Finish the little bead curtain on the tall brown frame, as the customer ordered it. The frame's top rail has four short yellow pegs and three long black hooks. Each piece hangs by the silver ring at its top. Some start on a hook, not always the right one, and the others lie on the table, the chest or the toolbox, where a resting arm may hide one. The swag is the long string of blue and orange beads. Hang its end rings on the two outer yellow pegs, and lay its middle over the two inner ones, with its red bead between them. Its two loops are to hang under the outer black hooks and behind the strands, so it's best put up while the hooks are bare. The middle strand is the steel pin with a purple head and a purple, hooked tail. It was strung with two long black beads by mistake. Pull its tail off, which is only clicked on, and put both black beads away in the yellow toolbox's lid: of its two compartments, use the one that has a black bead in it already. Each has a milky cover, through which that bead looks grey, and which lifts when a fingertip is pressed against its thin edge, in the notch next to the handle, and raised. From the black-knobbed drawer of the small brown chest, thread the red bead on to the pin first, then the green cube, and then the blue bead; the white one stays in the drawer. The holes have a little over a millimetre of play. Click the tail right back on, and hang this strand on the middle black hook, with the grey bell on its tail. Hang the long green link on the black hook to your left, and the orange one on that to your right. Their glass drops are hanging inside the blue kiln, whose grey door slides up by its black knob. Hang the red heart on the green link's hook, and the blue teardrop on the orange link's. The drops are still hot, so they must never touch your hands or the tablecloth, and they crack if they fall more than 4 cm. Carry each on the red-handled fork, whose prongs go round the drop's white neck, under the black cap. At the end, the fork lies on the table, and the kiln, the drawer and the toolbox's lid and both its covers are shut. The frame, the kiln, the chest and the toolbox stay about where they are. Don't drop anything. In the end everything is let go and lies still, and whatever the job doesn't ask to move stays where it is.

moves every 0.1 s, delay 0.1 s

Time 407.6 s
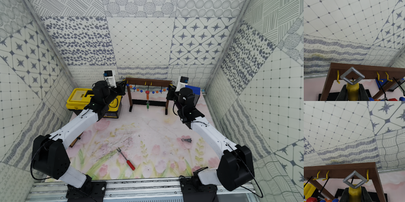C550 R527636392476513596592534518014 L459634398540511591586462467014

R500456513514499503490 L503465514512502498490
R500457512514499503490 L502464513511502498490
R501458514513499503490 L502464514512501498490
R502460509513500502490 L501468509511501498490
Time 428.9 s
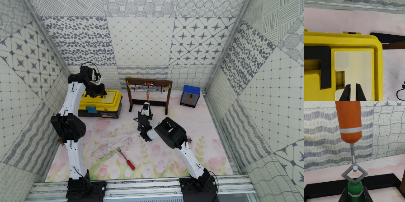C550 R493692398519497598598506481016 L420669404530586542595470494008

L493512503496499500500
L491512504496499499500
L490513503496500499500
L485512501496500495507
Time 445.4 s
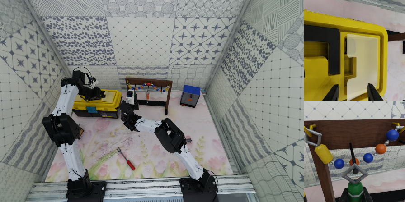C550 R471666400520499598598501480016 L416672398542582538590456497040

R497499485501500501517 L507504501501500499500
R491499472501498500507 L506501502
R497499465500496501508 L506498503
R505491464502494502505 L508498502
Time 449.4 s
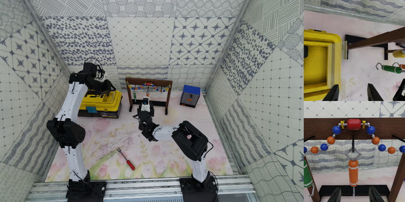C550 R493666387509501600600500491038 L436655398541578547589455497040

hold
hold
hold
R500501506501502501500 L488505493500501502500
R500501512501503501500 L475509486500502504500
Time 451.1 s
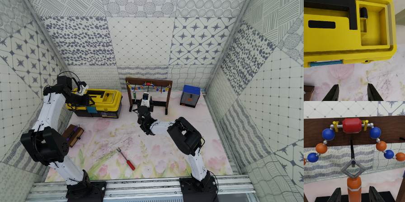C550 R493667397515499599599503486038 L404666378528586543596474490040

R500498504 L472527478499508506500
R500499503501501501493 L472529479499508506500
R501499502501501501493 L472530479499508507500
R501499501501500500486 L474530480499508507500
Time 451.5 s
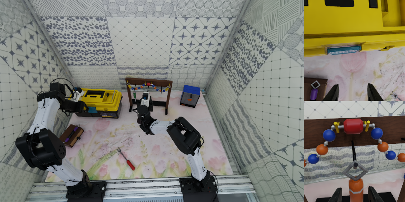C550 R493667398515499599599503485033 L394673371525588541597480485040

R501499501500500500486 L473532480499508507500
R501499500500500500486 L472533479499508507500
R500500500500500500488 L472532479498508507500
R500500500500500500490 L472532479498508507500
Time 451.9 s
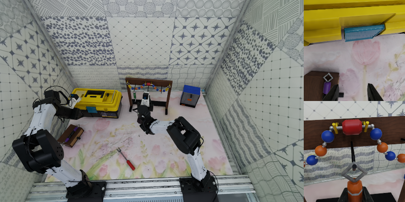C550 R493667398515498599599504485016 L385681365521589540597486481040

R500500499500500500491 L473532480498508507500
R500500499500500500494 L475532479498508506500
R500500499500500500494 L483525484498506504500
L487522486498506504500
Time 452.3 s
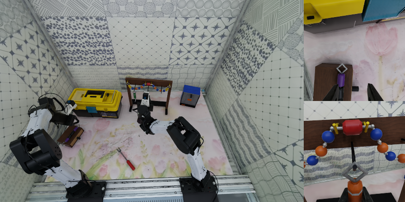C550 R493666398515498599599504485015 L376689359516591538597493477040

L490521487498506503500
L490522485497505502500
L491521485497504501500
L493519487497503500500
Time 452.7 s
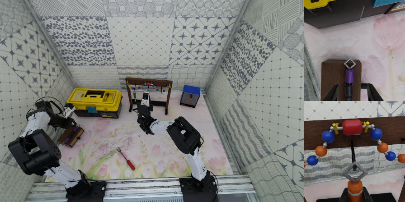C550 R493666398515498599599504485015 L371692357512591539596498473040

L496518488497503500500
L497518488496503499500
L498518488496503499500
L498518488496502499500
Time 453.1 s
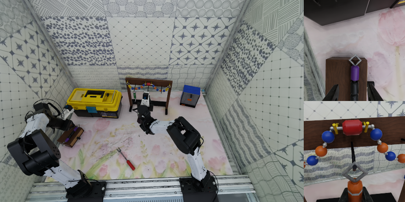C550 R493666398515498599599504485015 L369694356511591539596501472040

L499519487495502498500
L501518488495502497500
L502516490496502497500
L504516491495501497500
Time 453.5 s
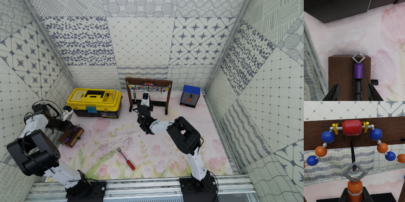C550 R493666398515498599599504485015 L367695355509591539596503471040

L505516490495501496500
L505516490495501496500
L506516490495501496500
L505514492495501496500
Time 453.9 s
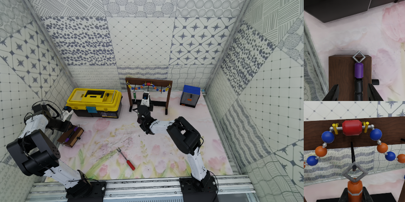C550 R493666398515498599599504485015 L367695354509592539595503470040

L504510494496501497500
L503507496497500497500
L502503497
L502501498
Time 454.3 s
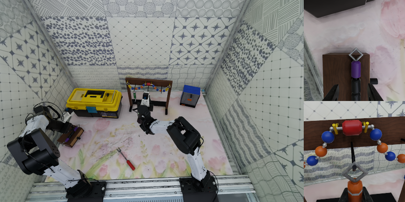C550 R493666398515498599599504485015 L368698353511593536595500470040

L502500499
hold
hold
hold
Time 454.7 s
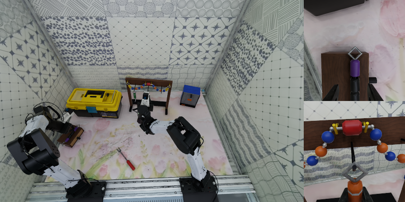C550 R493666398515498599599504485015 L368698352512593535595499470040

hold
R499497499 L504512506
R497494498501500501490 L508523510500501500500
R498494499 L507523510
R499494500 L505521513
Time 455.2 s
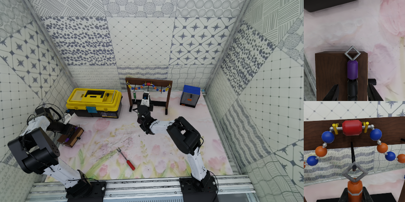C550 R493666398515498599599504485015 L369703352514593533595496470040

R499494499 L502516516503500503500
R499494499 L500512515503499503500
R499493498 L499508511503499503500
R498492497 L498502509502499503500
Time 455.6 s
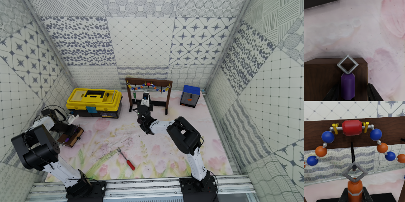C550 R493666398515498599599504485015 L371709354515593533595496469040

R498490496501499501490 L498499507502499503500
R498489495 L499499505
R498488494 L499499505501500502493
R498487493 L499499504501500502493
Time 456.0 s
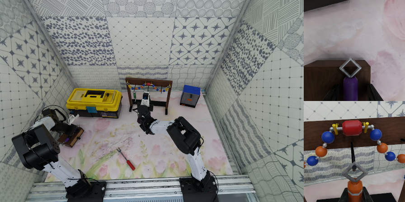C550 R493666398515498599599504485015 L370709355514593534595497469038

R497487493 L499499504501500502486
R497487493501499502490 L498499503500500502486
R497488494 L499499501500500502486
R497489495 L499499500500500501487
